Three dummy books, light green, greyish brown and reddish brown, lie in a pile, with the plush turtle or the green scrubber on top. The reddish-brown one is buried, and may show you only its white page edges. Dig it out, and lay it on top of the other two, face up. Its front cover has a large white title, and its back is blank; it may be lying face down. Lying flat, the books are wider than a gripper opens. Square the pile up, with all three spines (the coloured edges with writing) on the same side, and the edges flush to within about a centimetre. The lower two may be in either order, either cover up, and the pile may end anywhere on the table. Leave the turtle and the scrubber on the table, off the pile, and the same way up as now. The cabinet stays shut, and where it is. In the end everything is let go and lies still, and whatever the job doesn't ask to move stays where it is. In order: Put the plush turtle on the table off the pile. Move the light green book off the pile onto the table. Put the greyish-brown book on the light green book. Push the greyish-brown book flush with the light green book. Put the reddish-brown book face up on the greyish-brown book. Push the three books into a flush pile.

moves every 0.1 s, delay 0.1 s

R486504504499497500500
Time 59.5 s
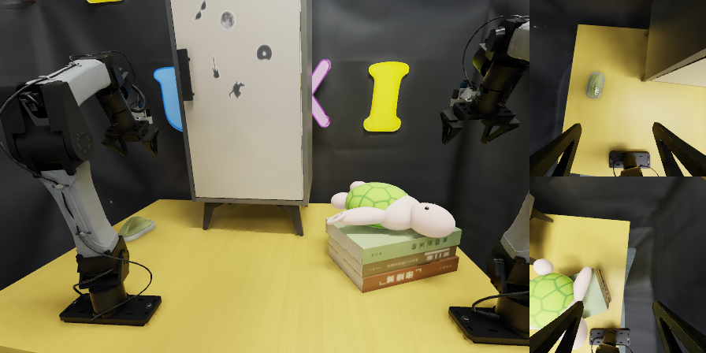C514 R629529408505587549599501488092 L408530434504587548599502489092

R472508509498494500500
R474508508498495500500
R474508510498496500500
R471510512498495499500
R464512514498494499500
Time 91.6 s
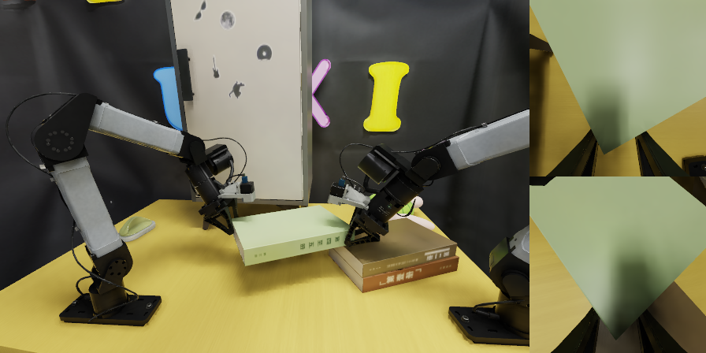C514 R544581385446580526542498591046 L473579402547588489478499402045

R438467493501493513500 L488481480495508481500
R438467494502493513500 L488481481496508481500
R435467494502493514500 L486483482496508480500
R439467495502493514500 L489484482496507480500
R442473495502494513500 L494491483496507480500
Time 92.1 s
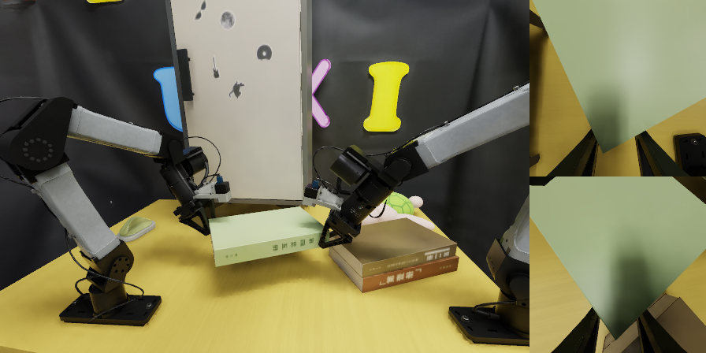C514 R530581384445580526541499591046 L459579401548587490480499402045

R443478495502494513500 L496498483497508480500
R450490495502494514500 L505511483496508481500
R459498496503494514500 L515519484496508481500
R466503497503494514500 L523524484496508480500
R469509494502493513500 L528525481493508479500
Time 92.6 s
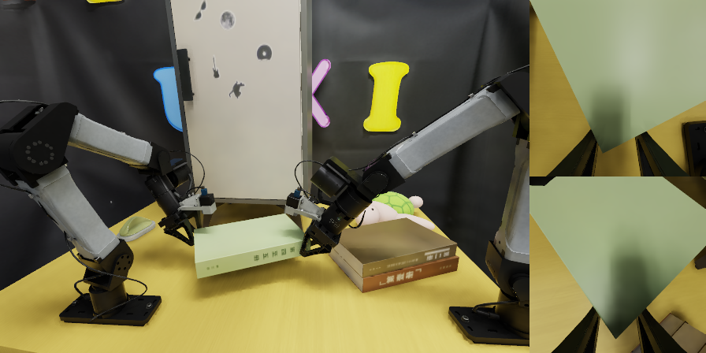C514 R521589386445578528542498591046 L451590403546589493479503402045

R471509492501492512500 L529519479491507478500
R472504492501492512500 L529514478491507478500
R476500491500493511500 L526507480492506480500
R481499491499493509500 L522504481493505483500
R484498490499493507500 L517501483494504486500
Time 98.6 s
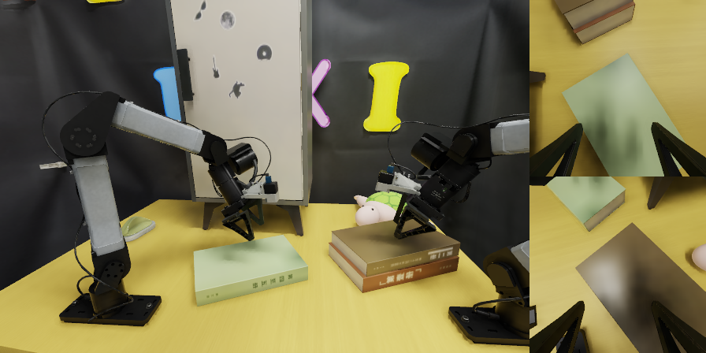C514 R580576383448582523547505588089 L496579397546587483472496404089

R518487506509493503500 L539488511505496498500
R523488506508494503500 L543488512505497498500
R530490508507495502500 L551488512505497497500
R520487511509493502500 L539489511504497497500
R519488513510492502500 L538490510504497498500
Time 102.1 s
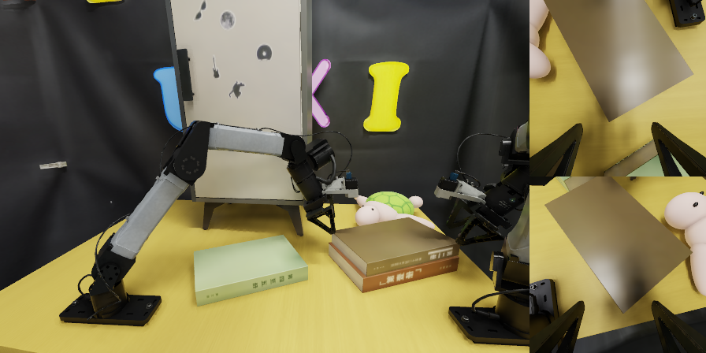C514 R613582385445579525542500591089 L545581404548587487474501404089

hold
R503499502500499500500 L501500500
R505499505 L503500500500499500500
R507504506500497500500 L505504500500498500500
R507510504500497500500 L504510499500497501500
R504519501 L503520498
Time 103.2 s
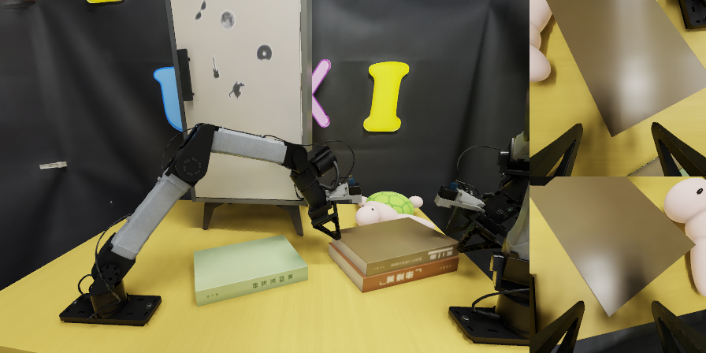C514 R616589389445579527540497592089 L549587405552585490477503403089

R494514492497499502494 L493523495498500505494
R494514494497499502494 L495521496498500504494
R494515495496500502500 L496522496498500504500
R493514495496500503500 L496521495498500504500
R493510495496500503494 L496519495498500504494
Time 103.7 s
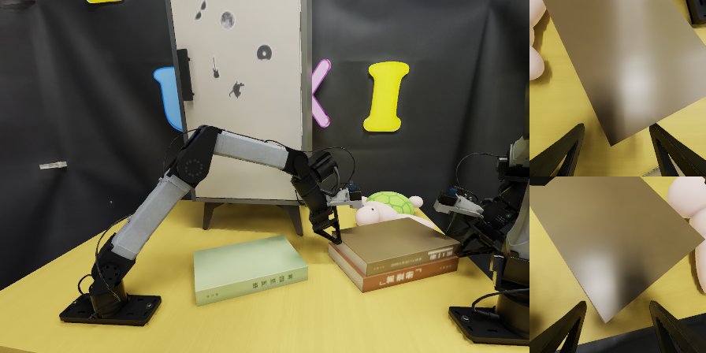C514 R617593390446580527540496592084 L549590405551585490477502403084

R493507496496500503494 L497515496499500504494
R493505495496500503500 L497513496499500504500
R493505495496500503500 L497511497499500503500
R493505495497499502500 L497507498
R493505496497499502500 L497505498
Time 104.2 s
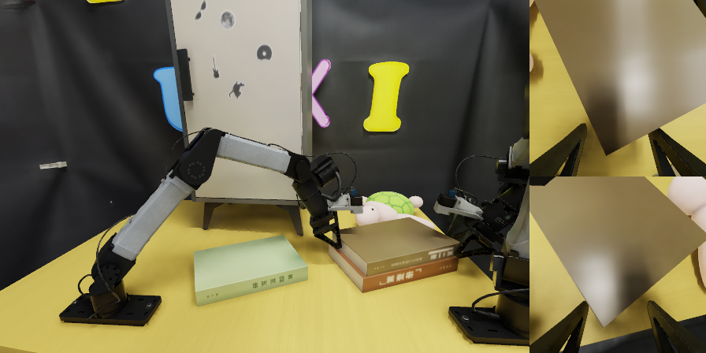C514 R617593390445579527540497591079 L549593404550586489477501403079

R493504495497499502500 L497505498
R494504495497500502500 L497505498
R495503496 L497504498
R497502497 L497504498
R498501499 L498504498
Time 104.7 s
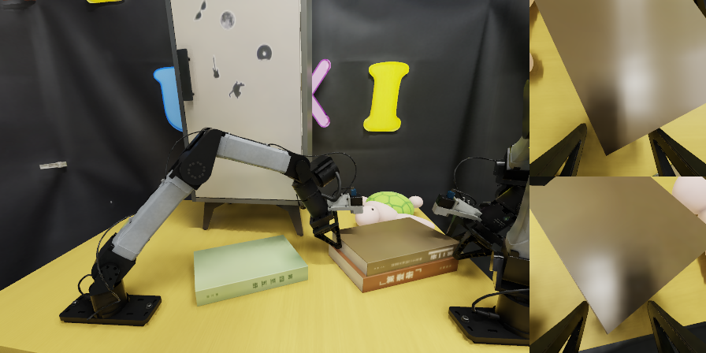C514 R615594389444579525540500592079 L549593404550586489477501403079

L498504498
L498504499
L499502499
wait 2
R498500501501499501493 L501501498500501500493
R496500502501500501493 L504500496500501499493
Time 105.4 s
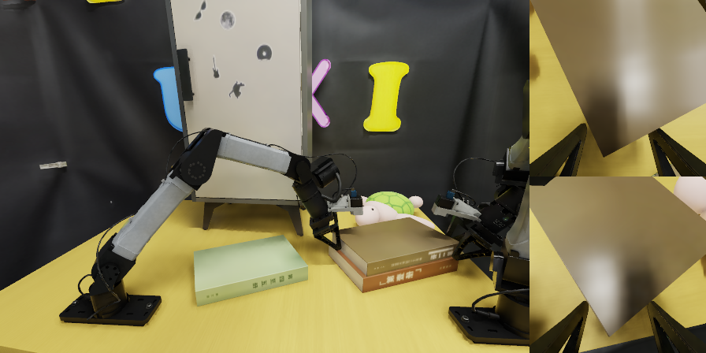C514 R615594389444579524540500592075 L549593404549587489477501403075

R493500503501500502486 L507499494499501499486
R491498504501500503486 L509497493499502498486
R491496504502500505486 L512493492499503496486
R489495503503500507486 L516486490498504493486
R487494503505500509486 L520482487498505490487
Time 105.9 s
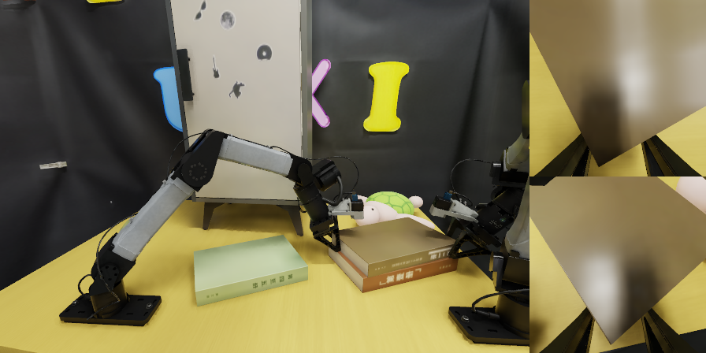C514 R614595389444579523541502591054 L547596402545588488476499403053

R484493503506499511491 L525479483497507487492
R482490503507498513494 L527474480496508485493
R481487504508498514494 L528469478495508484494
R480482505508498514494 L529463478495508484494
R480477506509498513505 L529456478495508483504
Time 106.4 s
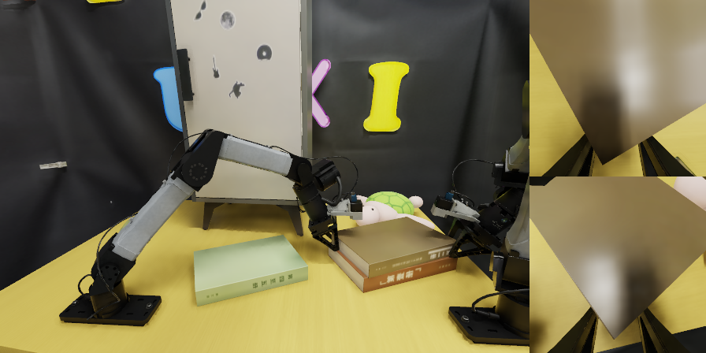C514 R615595389443579524542502591050 L547596402545588488475499403049

R477468507509498513500 L526447478496508483500
R473460507509498513500 L523438477496508483500
R459461505509498514500 L510437478496508482500
R447466505509497514500 L498437479496507481500
R450472503507498516500 L502438480497507480500
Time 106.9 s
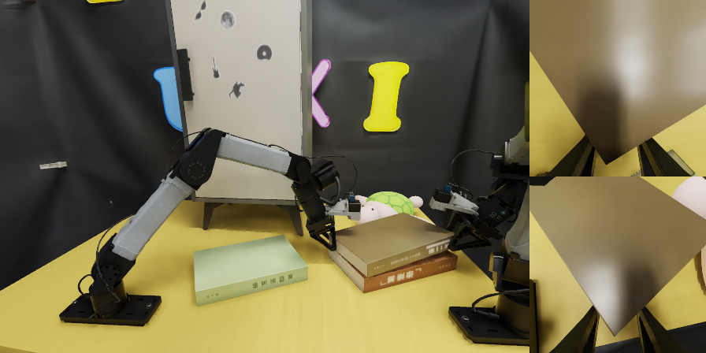C514 R609589389445580524539499592048 L541594400542589486475497403046

R446477500505498518500 L499439483497507479500
R441478500505497518500 L495443485497507479500
R443478498504497518500 L497443485497507479500
R441476496503498519500 L496442486498507479500
R438477495502497519500 L493445487498507478500
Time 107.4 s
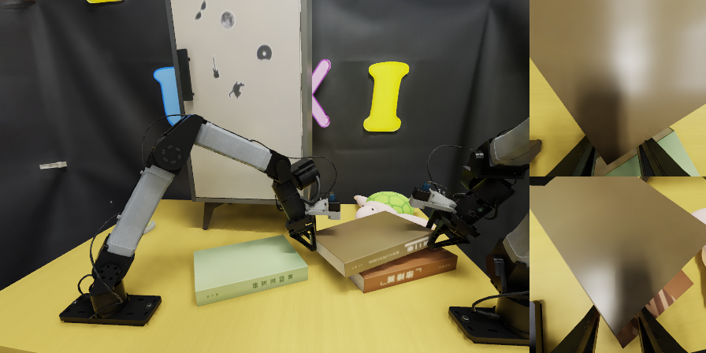C514 R598588389445579525537496593047 L529593400542590486476496403046

R442478494501497519500 L498446487498507478500
R441477492499496519500 L497446486498507478500
R439478491498496518500 L494448486498507478500
R443478490498496517500 L499448486497507478500
R443477488497496517500 L498449487497508478500
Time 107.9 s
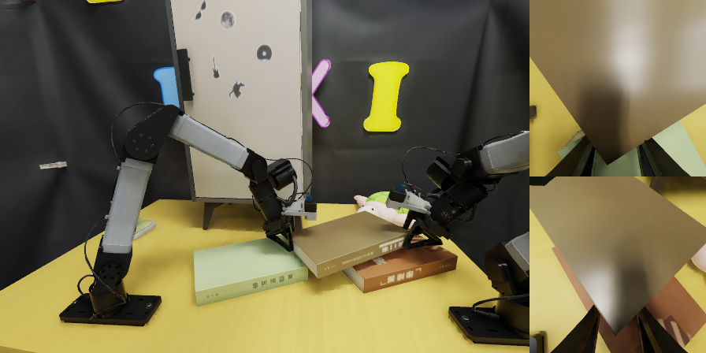C514 R582587389443578527536495593047 L513592400542590487476497403046

R441477488497495515500 L496451487497508478500
R446477489497494515500 L501451487497507478500
R445476489497494515500 L500452488498507477500
R441477489497494514500 L496454489498507477500
R446477490497494514500 L500455489498507477500
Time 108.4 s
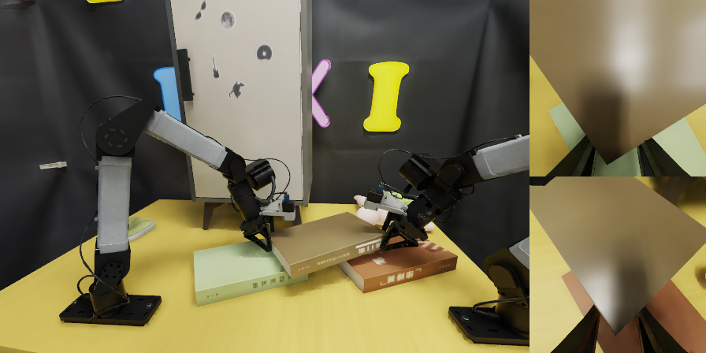C514 R567587388443578526537496593047 L498592399542590486477496403046

R445476490497495513500 L500455490498507477500
R441473492498494513500 L496456491499507477500
R445471494499494513500 L499456492499507477500
R442466497501494513500 L497457492499507478500
R436461500503494514500 L492461492499507479500
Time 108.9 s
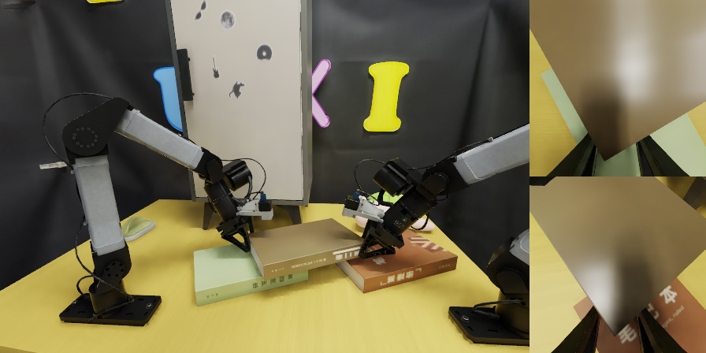C514 R553591384445580523538500592046 L484590398546588485477496403045

R438459501504494515500 L494465492499507480500
R437458502504495515500 L493466492500507480500
R433457501504495515500 L489468492500506480500
R442457503504494515500 L498469492500506481500
R451457503505494515500 L507470493500507480500
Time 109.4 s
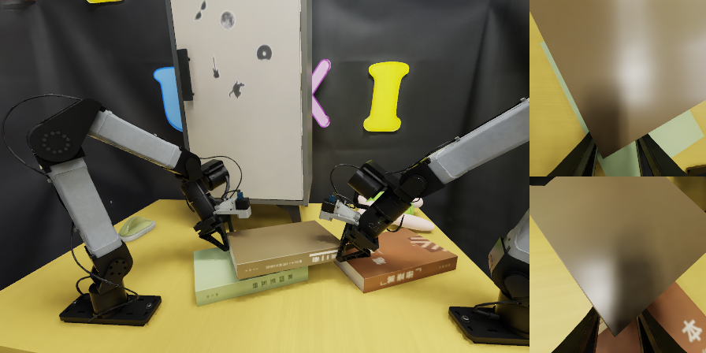C514 R541591384445580522539501592046 L472589398547587487478497402044

R445456503505494515500 L501472492499507481500
R432455502505494516500 L488474491499506481500
R440455503505494516500 L496474492500506481500
R449455503505495515500 L506474493501507481500
R444457502505495515500 L501478493500506481514
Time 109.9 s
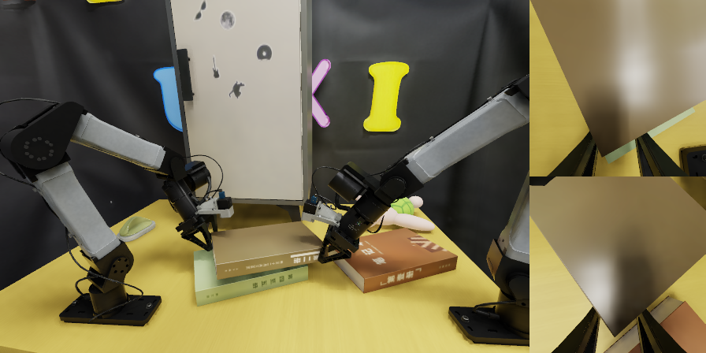C514 R532591384445580522539501592046 L463588398548587487479497402044

R433459502505495516500 L490482492500505481500
R442459503505496516500 L498481492500506481493
R454464505505497515500 L510486494501507481486
R461469506505497514500 L516491496501506482493
R466476504505496512500 L513497497501504486500
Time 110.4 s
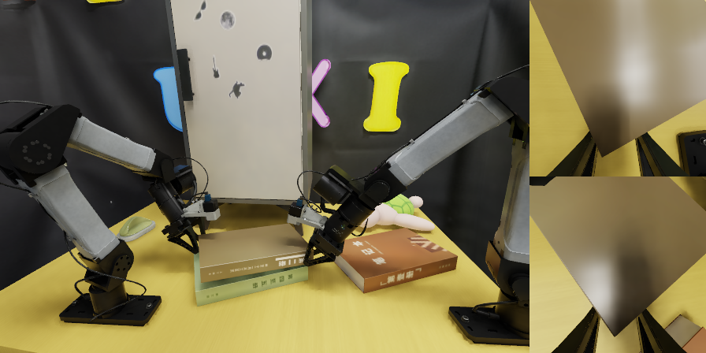C514 R523593383445580522539501592046 L454590397549586487479497402045

R472480504504497510500 L512499499501503488500
R474476503504497511500 L514494499501503488500
R477481502503497509500 L510495498500502490500
R481486501502497507500 L507495499501502492500
R483489500502497506500 L506496500501501493500
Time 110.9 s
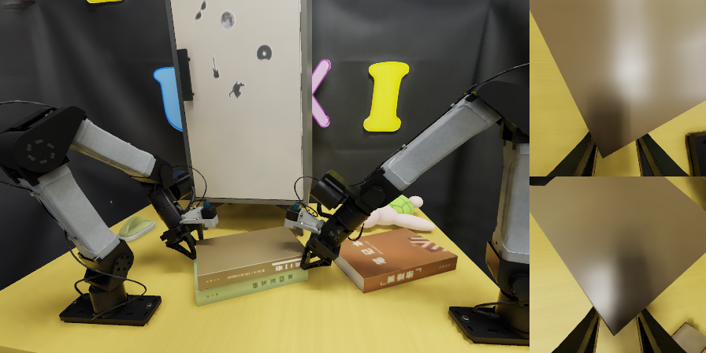C514 R521595384444580523539500592046 L452594398547588488478498402045

R486490500502498505514 L504496501501501493500
R488492499501498503500 L503496501501501494500
R491495499501499502496 L502496501501501495500
R493497501501499501490 L500498502502501496500
R496498499500499501504 L497498503502500497512
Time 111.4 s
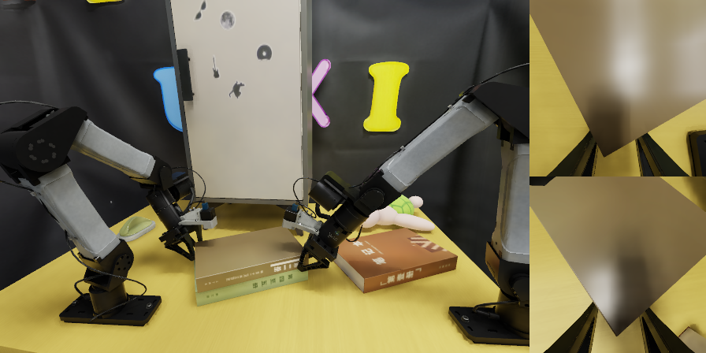C514 R520595384444579524539500592050 L451595398547588488478499402045

R498498498500499501508 L495499503502500498512
R499496500 L496499502502500498506
R499497501 L498499501
R499496501
R498496501
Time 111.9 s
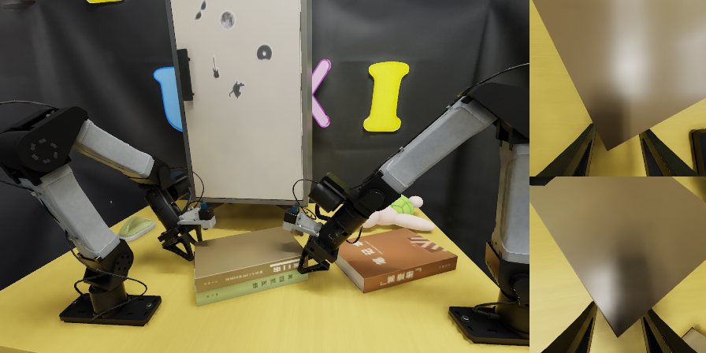C514 R520596383444580522538501593057 L451595399547588490479500402056

R498496501
R498496501
R499496501
R499496501 L501498500
R499496501 L501497500
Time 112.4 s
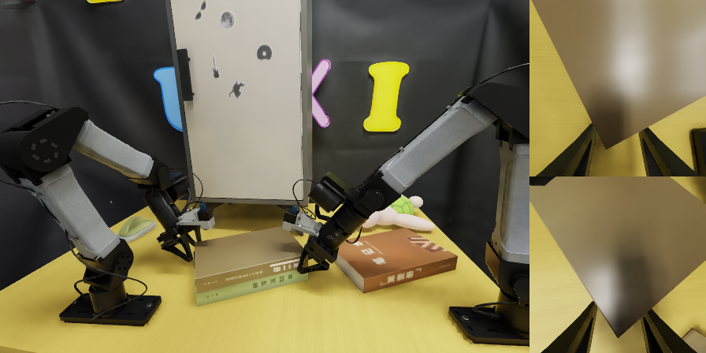C514 R520596383443579522538501593057 L450595399547587490479500402056

R499496501 L501497500
R499496501 L501498500
R499497501
R499496501
R499497501
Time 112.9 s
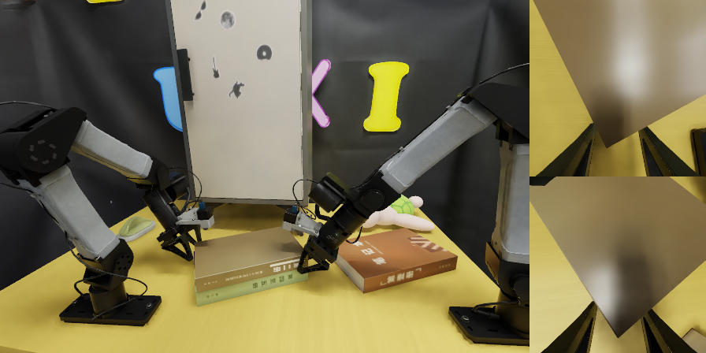C514 R520595383443579523538501593057 L450594399549587490479501402056

R499497501
R500497501
R500498501
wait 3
R499497501500500500494 L504498499499500499494
R498495502500500500494 L507496498499500498494
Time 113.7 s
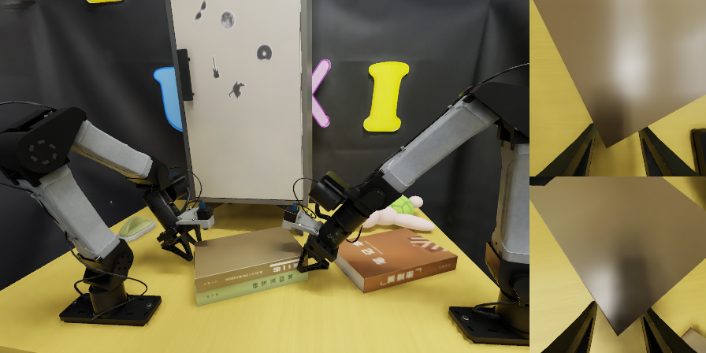C514 R520595383443579523538501593053 L450594399549587490479501402052

R496493504501499501490 L510495498499501498491
R495491505501499502493 L511493499499501497494
R493491508 L508494505
R491491509501500502500 L507494509
R490491508 L507494510
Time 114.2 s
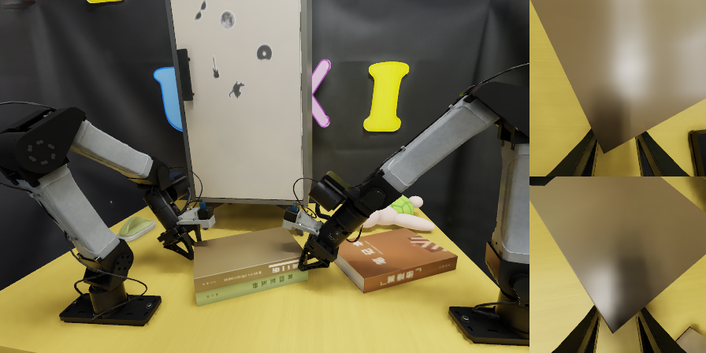C514 R520595383443579523538500593046 L451594398549586488478499402045

R491492508500500501500 L505493512501501499500
R492494508 L503493514
R493496508 L503493514503501500500
R495498508500500500500 L503494513503501500500
R495498507 L503494511503500500500
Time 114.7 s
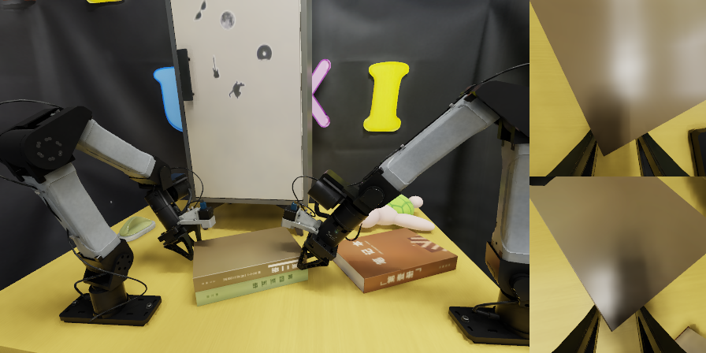C514 R520594383443579523538500593046 L451595399548587487478498403045

R495498507 L503494511503500500500
R495498508 L503494511503500500500
R495498508 L503494511503500500500
R495498507 L503494511503500500500
R495499505 L503495509
R497500502500500501506 L502496505501501499506
R499500500500499501506 L502496502501501498506
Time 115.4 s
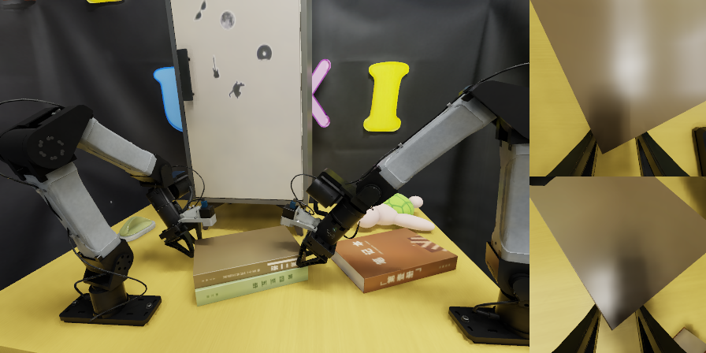C514 R519593385444579523539500592049 L451594401547588490478500402049

R501500498500499500512 L501497501500501498512
R503501498500500500509 L499498499500500498509
R503501498500500500505 L498499499
R504502498 L498501498
R504502498 L498501497
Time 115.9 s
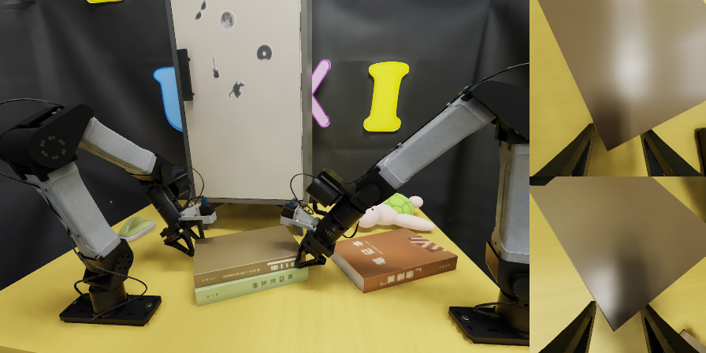C514 R519593385443579523538500593060 L451593402549587490478501403059

R504502498 L498501497
R504502498 L498501497
R504502498 L498501497
R504502498 L498501498
R504502498 L498502498
R504502498 L498502498
R504502498 L498502497
R503501498 L499502497
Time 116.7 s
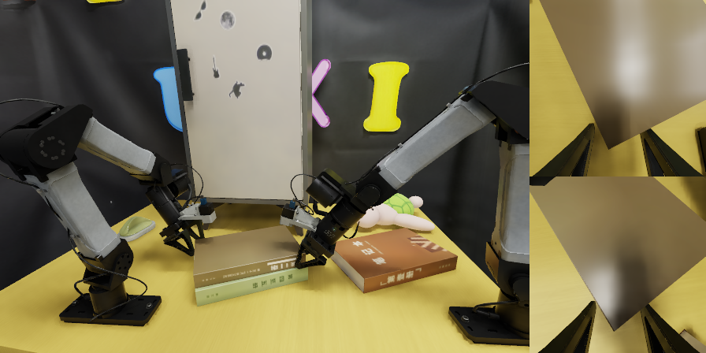C514 R519594385443579523538500593060 L451593402549586491478502403059

R502500499 L499503497
L499503497
L499503497
L499501499
L499501499
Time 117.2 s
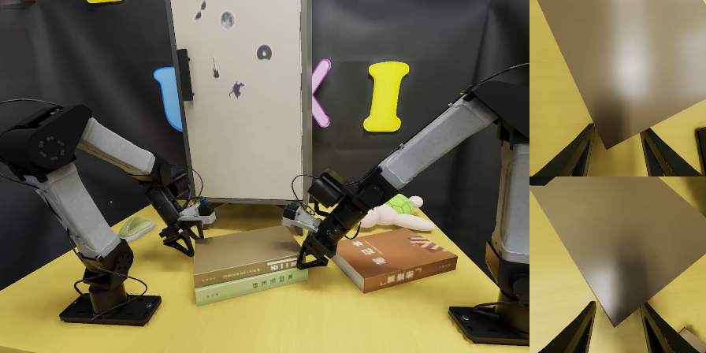C514 R520594384443579523538500593062 L451593402549587490478502403061

hold
R500499500500500500508 L500500500500500501508
R500498500500500500508 L500498500500500501508
R500490500500501500515 L500490500500500501515
R500483500500501500511 L500482501500501500511
R502470501500502500515 L504466505502501500515
R501457504501502502510 L508452511505502498510
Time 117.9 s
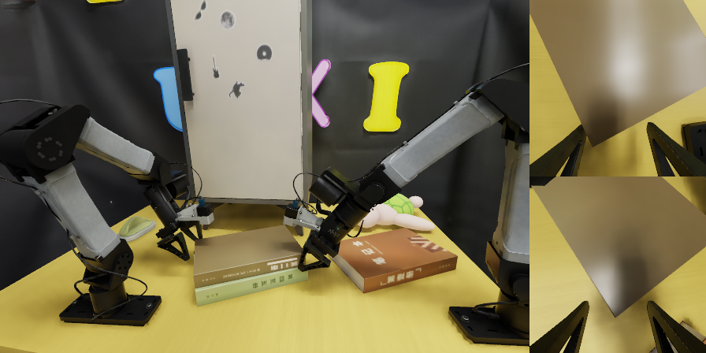C514 R523590383446582522538501592085 L450588398547587485478495403085

R507456507502502504507 L516449511507502498507
R515463508503502504500 L524453507506501498500
R523475507502502502500 L526458503504500498500
R531485505 L529463502503497499500
R538495502 L533466502502497499500
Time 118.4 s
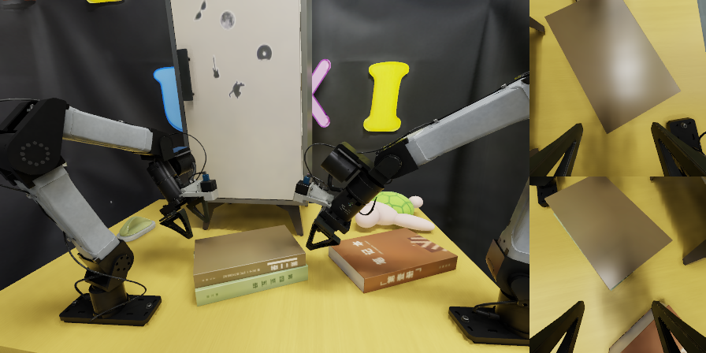C514 R529577385443578526542500591090 L457574398548586486473500404089

R542500500499497498500 L535469502501496500500
R541501499499496498500 L536475504500495500500
R541502499499496499500 L538481505500494501500
R541503498500495499500 L540484507500494501500
R527504497499495499500 L530486508501494501500
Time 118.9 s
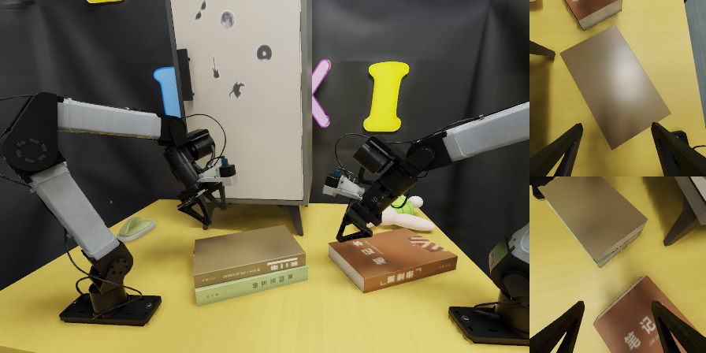C514 R549576386444578528544500590090 L471566396548586485472499404089

R526504496499494499500 L531489509501495500500
R531506497499495499500 L537490509502496499500
R540507497499495499500 L545490509502496499500
R526504496499494500500 L533491507502496500500
R524504496499493500500 L534494508502496500500
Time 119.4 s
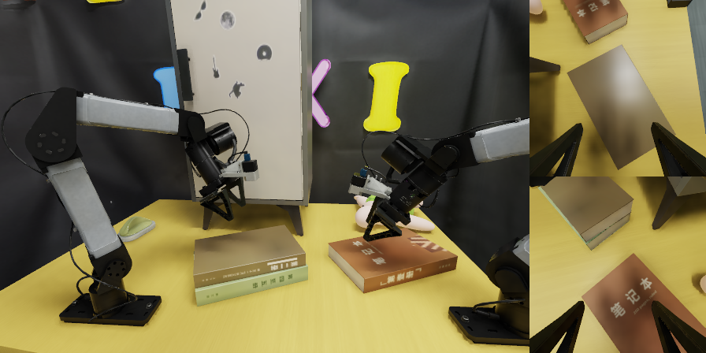C514 R563577387445579528544499590090 L484565396547587485474498404089

R529507495499493499500 L540495509502496499500
R537508496499494499500 L548497509502497499500
R523505496500493501500 L535497508502496499500
R522505496501492501500 L536499508502496499500
R526507495500492501500 L541500509502497498500
